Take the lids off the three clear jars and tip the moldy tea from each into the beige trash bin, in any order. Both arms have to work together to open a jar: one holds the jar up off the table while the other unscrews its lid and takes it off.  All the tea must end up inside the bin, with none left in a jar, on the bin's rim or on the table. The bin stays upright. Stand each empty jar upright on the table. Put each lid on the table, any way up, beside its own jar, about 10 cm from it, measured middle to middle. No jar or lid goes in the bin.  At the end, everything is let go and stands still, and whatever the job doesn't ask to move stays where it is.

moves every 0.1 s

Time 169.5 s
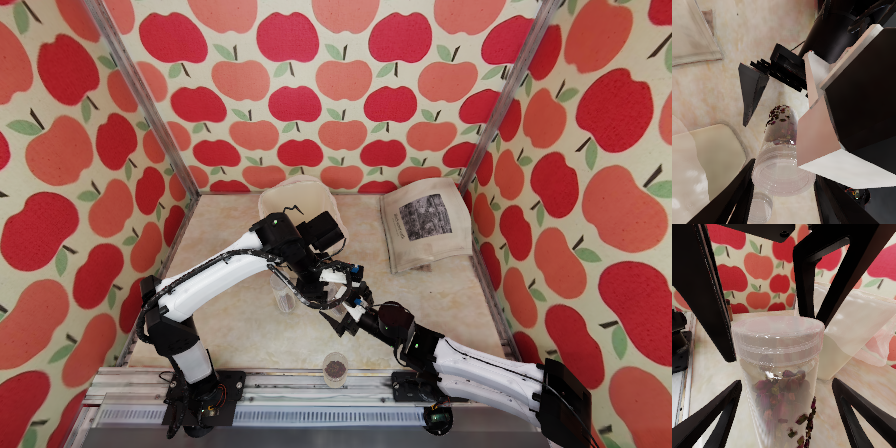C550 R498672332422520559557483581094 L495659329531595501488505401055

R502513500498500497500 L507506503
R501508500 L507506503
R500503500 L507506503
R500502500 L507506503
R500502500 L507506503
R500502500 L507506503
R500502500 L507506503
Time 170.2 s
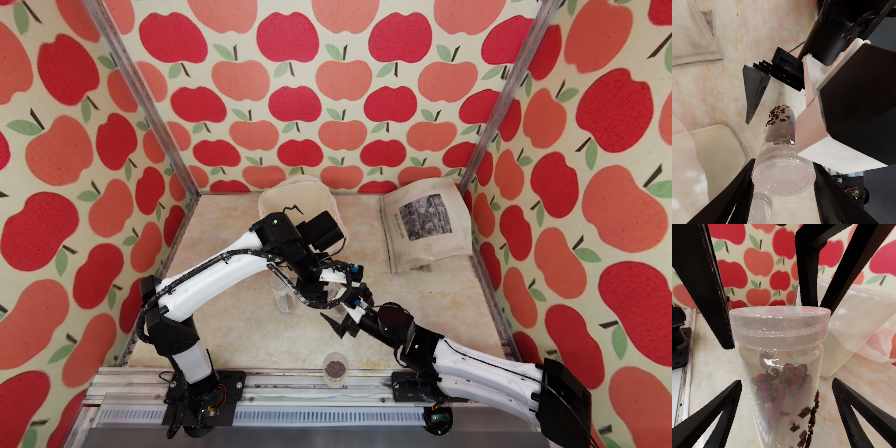C550 R498674332422521559557483581094 L495659329531595501488504401055

L507506503
R501502500 L507505503
R501502500 L505503502
L502500501
R500503500
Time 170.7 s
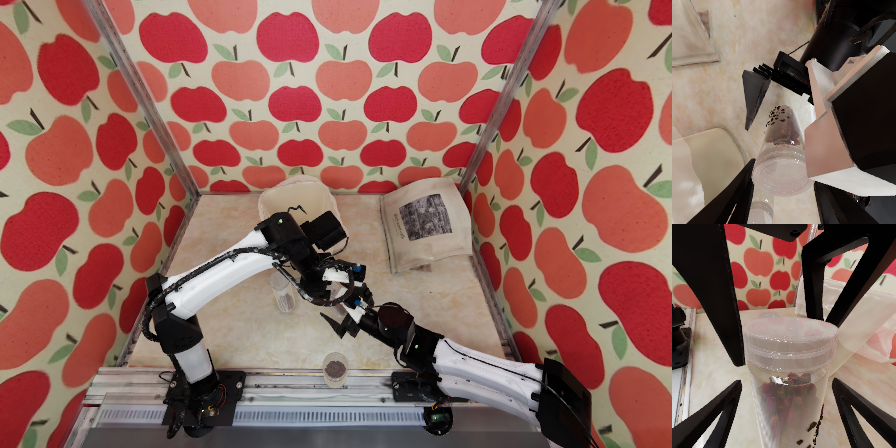C550 R498674332422521559557483581094 L497661330532595498488503401055

R500503500
R500502500
R502501501500500500460
R503501502500500500460
R503501502500500500464
R501502501500499499484
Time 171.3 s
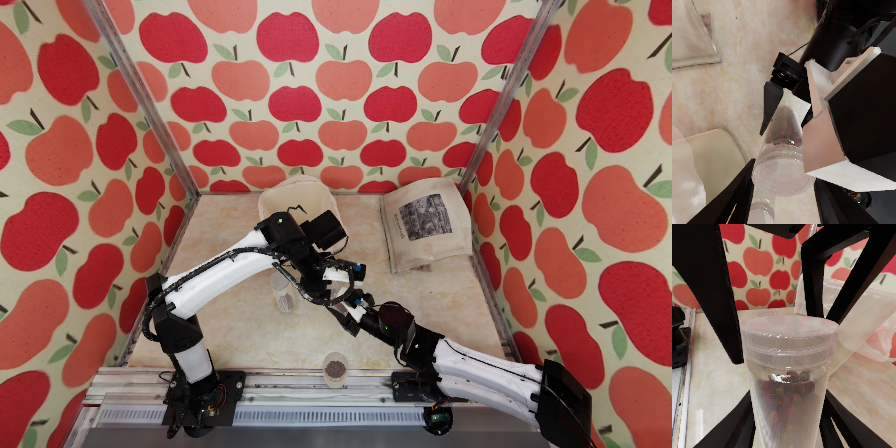C550 R498674332422521559557484581053 L497661330532595499488503401055

R501503501500500499487
R501503500500500499488
R501502500500500499488 L499500498
R501502500 L499500498
R501503500 L499500498498494501490
R501503500 L499500498496488501490
R500503500 L499500498491475501490
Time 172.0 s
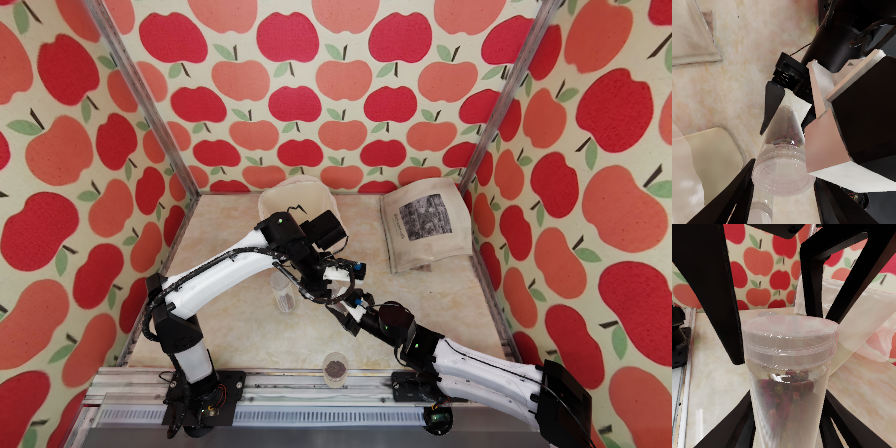C550 R499674332422521559556483581052 L497661330532595499490502401055

R501503500 L499500499487464502490
R501503500 L499500499482452502490
R501502500 L499499498479444502490
R501503501 L499499499477439502490
R501503501 L500499499477436502490
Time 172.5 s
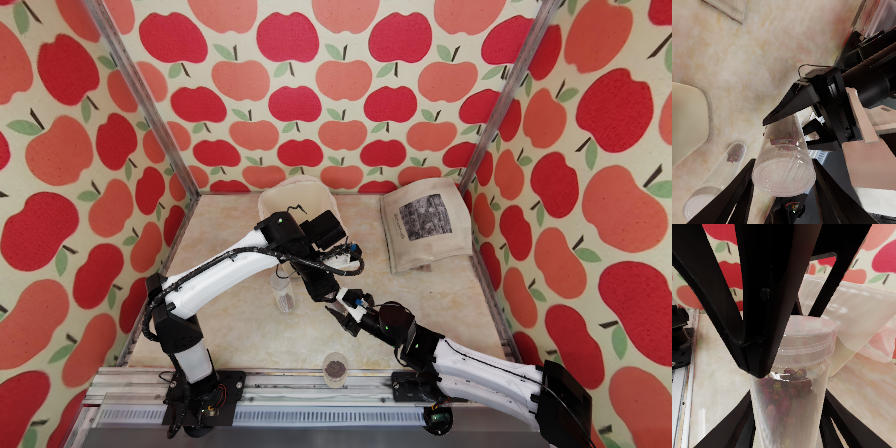C550 R498674332421521558556484582052 L497661330531595497546482413055

R501503501 L500498500476434502490
R501502501 L500498500476434502490
R501502501 L500497500476434502490
R501502501 L499495500477434502490
R501502501 L498492500478439502490
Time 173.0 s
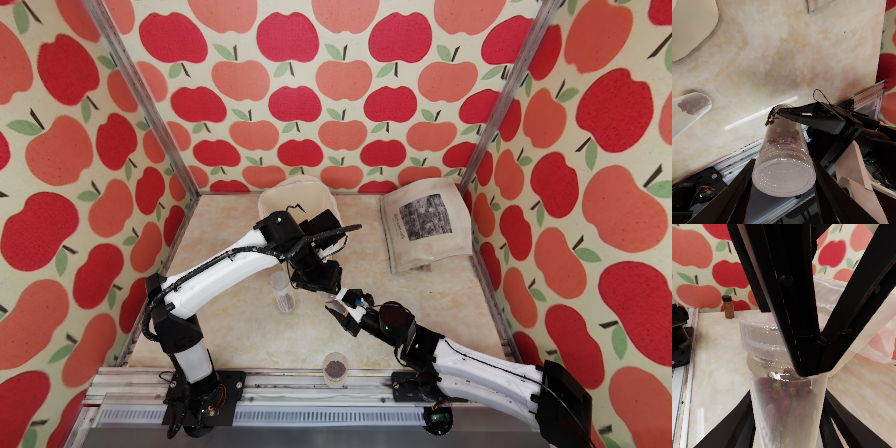C550 R498674332421521558555483582052 L496660329531595496590469469055

R501502501 L498489500480444501490
R501502501 L497488500484456501490
R501502501 L497488500488466501490
L494492500491478503490
R500498501 L492496500494486504490
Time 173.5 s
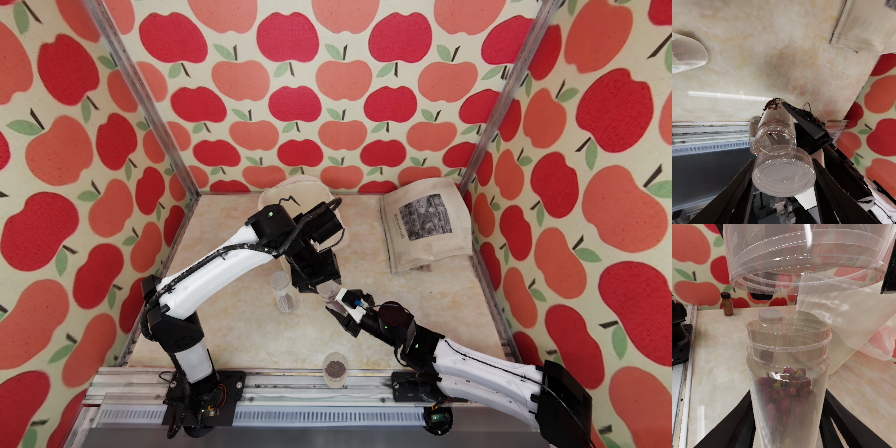C550 R499675332422522558555483581052 L496654329536593496591466523055

R500497501 L493500500496492505490
R500497501 L493503500497495505490
R500497501 L495504501498496504490
R500497501 L495505501499497504490
R500497501 L496504501499497503490
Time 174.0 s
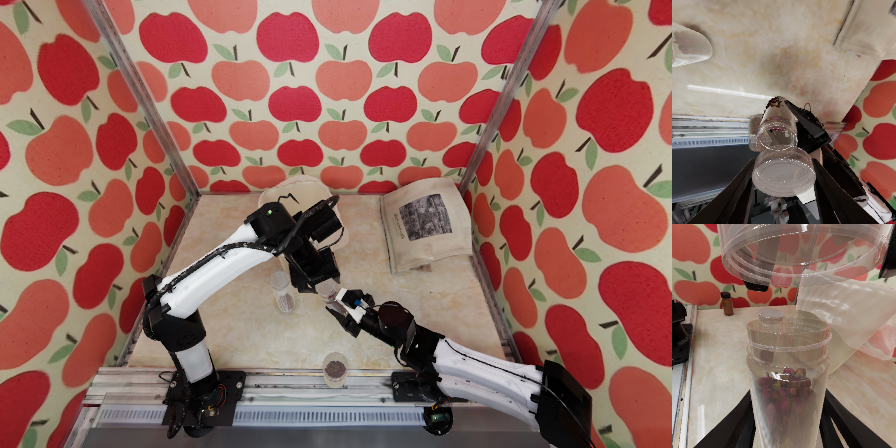C550 R499675332422523558555483581052 L495653329535594495591467527055

R500497501 L496504501499497503490
R500497501 L496504501499497504490
R500497501 L496504501500498504490
R500496501 L496504502500498504490
R500497501 L496504502500498503490
R500497501 L496504502500498503490
R500497501 L496504502500498503490
R500497501 L496504502500498503490
R500497501 L496504502500498503490
R500497501 L496504502500498503490
R500497501 L496504501500498503490
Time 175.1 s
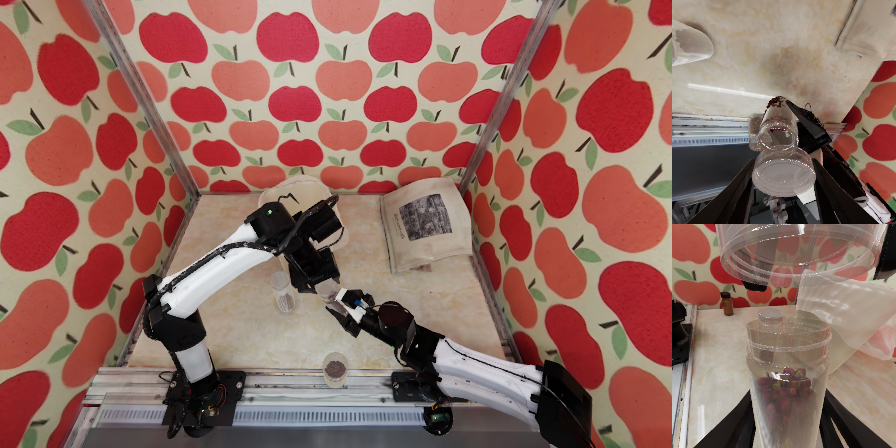C550 R499675332422523558555483581052 L495653329535594495590468528055

R500497501 L497503501
R500497501 L498503501
R500497501 L499503501
R500497501 L499502501
R500497501 L499502501
R499497500 L499502500
